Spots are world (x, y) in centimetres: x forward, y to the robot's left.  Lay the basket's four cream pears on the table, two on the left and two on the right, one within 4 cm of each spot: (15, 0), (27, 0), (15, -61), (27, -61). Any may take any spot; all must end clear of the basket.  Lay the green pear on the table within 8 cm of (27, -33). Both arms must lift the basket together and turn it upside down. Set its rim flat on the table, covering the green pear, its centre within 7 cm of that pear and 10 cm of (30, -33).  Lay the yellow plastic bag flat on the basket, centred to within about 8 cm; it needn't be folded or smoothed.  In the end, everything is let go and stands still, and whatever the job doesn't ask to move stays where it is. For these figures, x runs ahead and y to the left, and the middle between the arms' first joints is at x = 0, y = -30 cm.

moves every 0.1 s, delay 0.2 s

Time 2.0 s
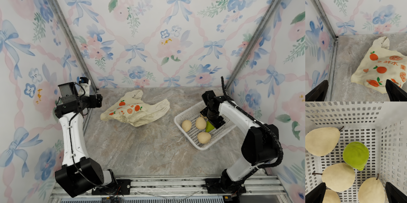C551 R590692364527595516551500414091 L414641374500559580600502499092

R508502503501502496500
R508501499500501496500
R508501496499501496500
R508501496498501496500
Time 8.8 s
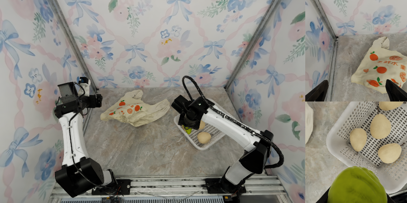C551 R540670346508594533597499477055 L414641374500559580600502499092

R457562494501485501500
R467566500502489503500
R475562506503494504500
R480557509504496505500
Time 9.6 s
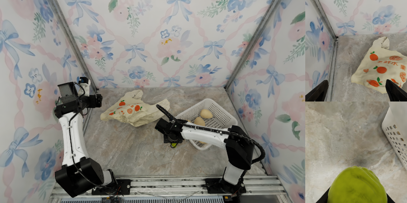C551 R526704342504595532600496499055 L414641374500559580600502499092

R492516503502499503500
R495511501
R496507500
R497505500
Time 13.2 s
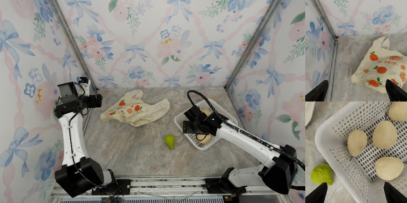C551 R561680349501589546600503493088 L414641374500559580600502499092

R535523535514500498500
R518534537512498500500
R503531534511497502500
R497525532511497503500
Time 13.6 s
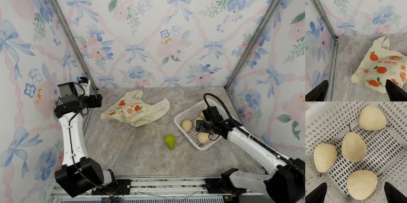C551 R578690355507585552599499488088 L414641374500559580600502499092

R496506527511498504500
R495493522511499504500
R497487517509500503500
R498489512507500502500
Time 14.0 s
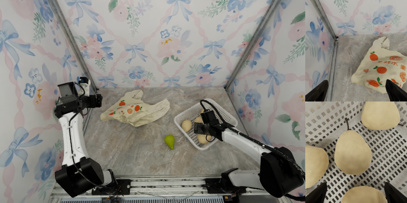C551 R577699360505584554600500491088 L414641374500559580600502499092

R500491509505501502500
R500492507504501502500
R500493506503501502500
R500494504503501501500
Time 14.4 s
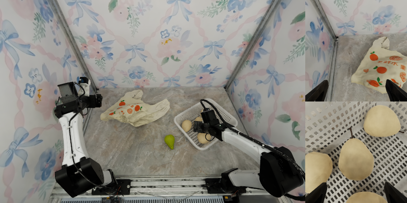C551 R576698362504582557600501491088 L414641374500559580600502499092

R500495503
R500495502
R500496501
R500496501
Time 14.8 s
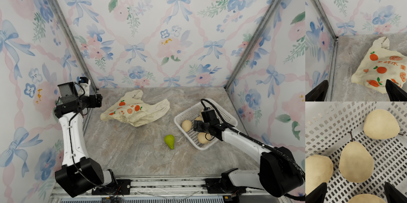C551 R576697363504581558600502491088 L414641374500559580600502499092

R500497501
R500497501
R500498501
R500498500
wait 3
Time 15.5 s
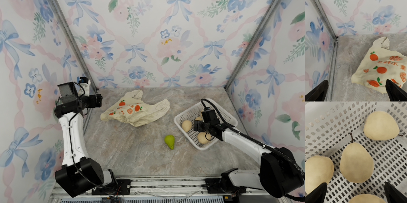C551 R576697363504581559600502491088 L414641374500559580600502499092

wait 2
R502509510
R503518520
R502528527
R502532528
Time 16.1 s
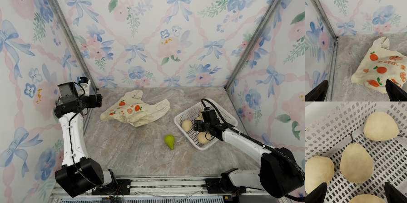C551 R577697364504580559599503490088 L414641374500559580600502499092

R499526525
R497519523502497501500
R496511516502496502500
R496507511501496501500
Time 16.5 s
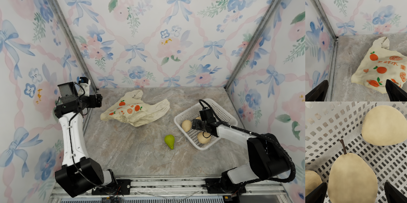C551 R578707371507581558599501487088 L414641374500559580600502499092

R496504506501497501500
R496505503500497501500
R496506502499497501500
R497507500498497501500
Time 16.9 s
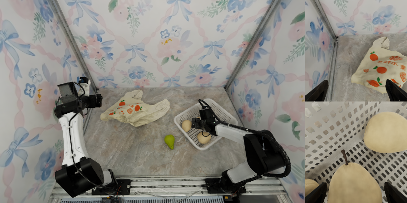C551 R578707373506580560599502488088 L414641374500559580600502499092

R498507500498497500500
R499505500
R499502500
hold
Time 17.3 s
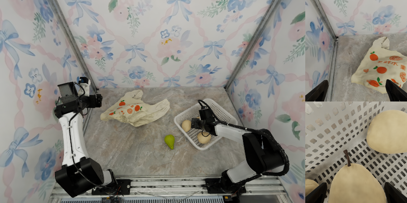C551 R577709374504581559600502491088 L414641374500559580600502499092

hold
hold
R501500499500501500495
R501500500500501500495
R501500500500501500490
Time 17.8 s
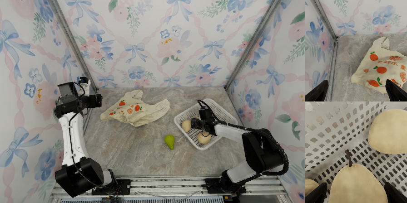C551 R577709374503581559600502491087 L414641374500559580600502499092

R501500499500501500490
R501500500500501500490
R501500499500501500490
R501500500500500500490
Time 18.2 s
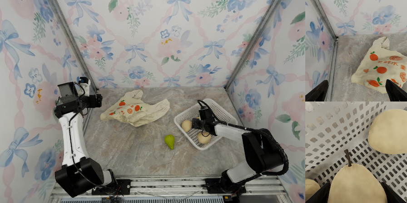C551 R577709374503581559600502491073 L414641374500559580600502499092

R500500500500500500490
R500500500500500500490
R500500500500500500490
R500500500500500500490
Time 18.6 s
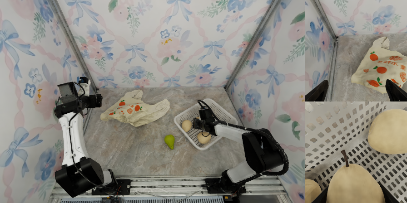C551 R577709374503581559600502491063 L414641374500559580600502499092

R500500500500500500495
R500500499500500500495
R500487495500500500495
R500474490500500500505
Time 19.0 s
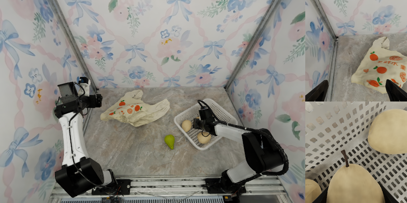C551 R577709374503581559600502491062 L414641374500559580600502499092

R499451483
R498433478
R498423473
R498425465497500499500
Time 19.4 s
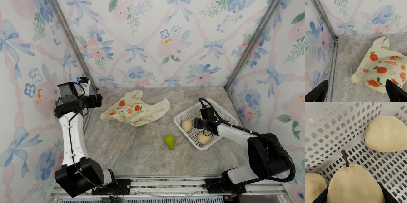C551 R577697372503579561600504491062 L414641374500559580600502499092

R485439461494495498500
R473451459493490497500
R452474463493483496500
R439489469494479496500
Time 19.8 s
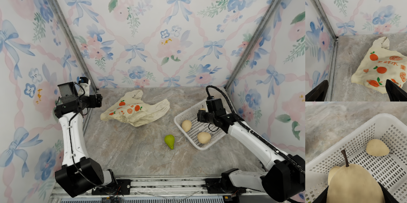C551 R573673367498576565600506495062 L414641374500559580600502499092

R431499477497477497500
R427502485498477498500
R425501489500479499500
R422497493503479501500
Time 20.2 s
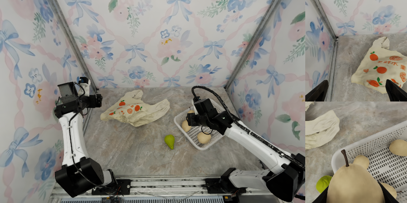C551 R551668358484578560598505520062 L414641374500559580600502499092

R419493494504480503500
R418492495505481503500
R415491495505482504500
R415492494504482504500
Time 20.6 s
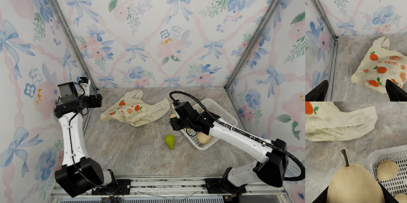C551 R523670354470579554590504544062 L414641374500559580600502499092

R415495493504484504500
R416497493503484504500
R416504491503485503500
R417510491503486503500
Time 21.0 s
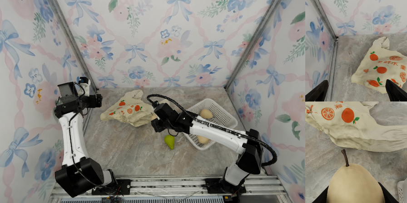C551 R499670353460577551582505557062 L414641374500559580600502499092

R419518490503487503500
R420523489502487503500
R421527490502488503500
R421528490502488503500
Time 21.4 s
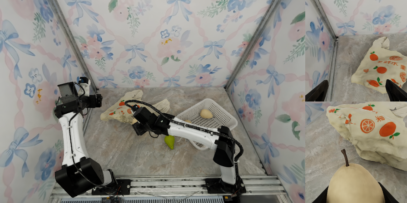C551 R470676350451574546573505568062 L414641374500559580600502499092

R431534490501490502500
R442541490500491500500
R464550492499494496500
R480556495498495494500
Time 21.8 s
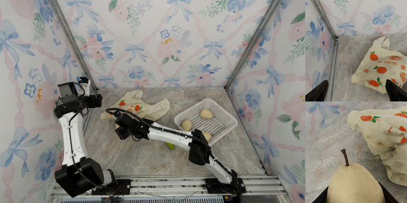C551 R448684349445571543567507574062 L414641374500559580600502499092

R493550496497497493500
R495539496498497495500
R494526497499497498500
R494520497
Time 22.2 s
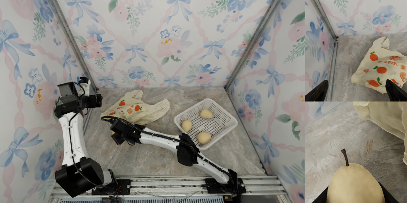C551 R442701349447575540565505576062 L414641374500559580600502499092

R494513497
R495512496
R497513495
R498513495
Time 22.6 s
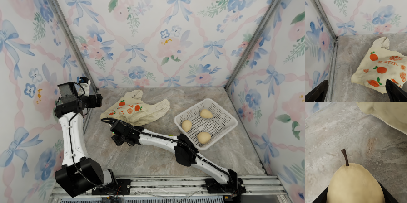C551 R441704349447575540565505576062 L414641374500559580600502499092

R499513495
R499513495
R499513496
R499509497
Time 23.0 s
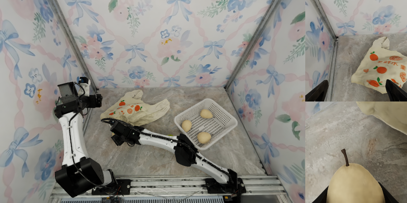C551 R441704349447575540564505576062 L414641374500559580600502499092

R500505498
R499500498
R499498498
R499497499
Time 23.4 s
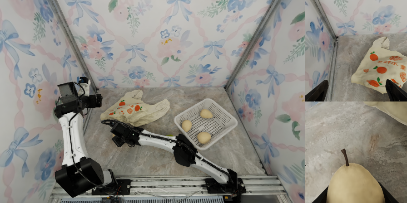C551 R441708348448576538563505577062 L414641374500559580600502499092

R499497499
R499497499
R499497499
R500497499
R500497500
R500497500
R500498501
R500500501
R500503500
R500505501
R500507501
R500506501500501500528
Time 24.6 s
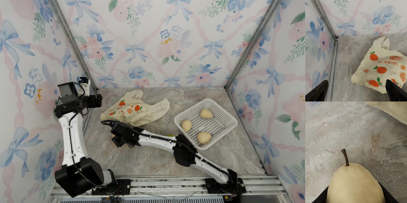C551 R441708348447576538563505577062 L414641374500559580600502499092

R500505501500501500528
R500503501500501500517
R501502500
R505489497
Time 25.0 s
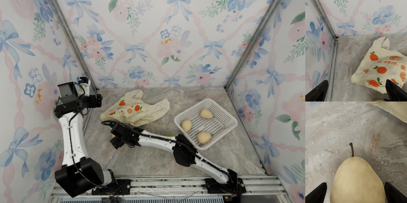C551 R441709348447576538563505577089 L414641374500559580600502499092

R509476494
R517454490
R523426487
R537414493502500502500
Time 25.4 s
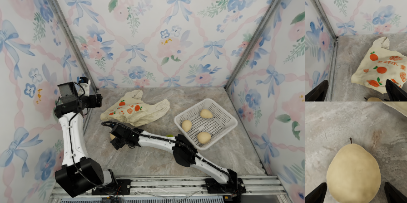C551 R443710346450578537563504578089 L414641374500559580600502499092

R550417500503499502500
R569441508503498498500
R577460516503497496500
R581472523504497495500
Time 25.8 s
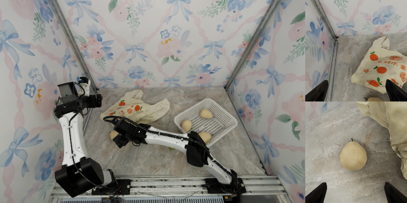C551 R455687342448577537561503579089 L414641374500559580600502499092

R578472524504496496500
R576471521505496498500
R575471518505496499500
R576476517505497498500
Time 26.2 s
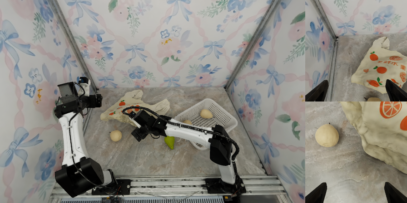C551 R479683350454580538561497579089 L414641374500559580600502499092

R576481517505497498500
R577487516504498498500
R578491515504499497500
R577492515504501497500
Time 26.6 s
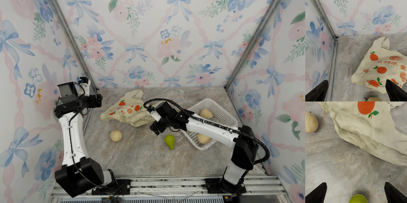C551 R508678358458581541562492578089 L414641374500559580600502499092

R576492514504502497500
R577494513503503497500
R578496512502504497500
R578497510501505497500
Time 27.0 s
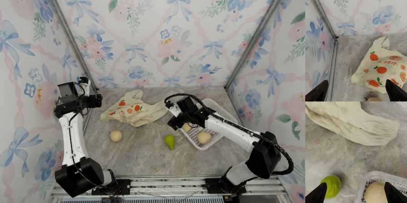C551 R534677365464580547567487573089 L414641374500559580600502499092

R578499508501505496500
R577500507500505496500
R576500507500506496500
R575500507500506497500
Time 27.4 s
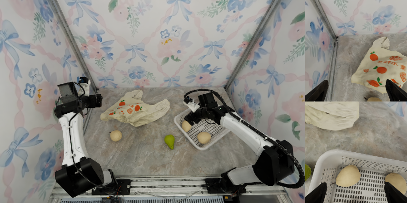C551 R561676373473580553574483565089 L414641374500559580600502499092

R574500506500506497500
R564510508500504498500
R554520512499503498500
R530540517
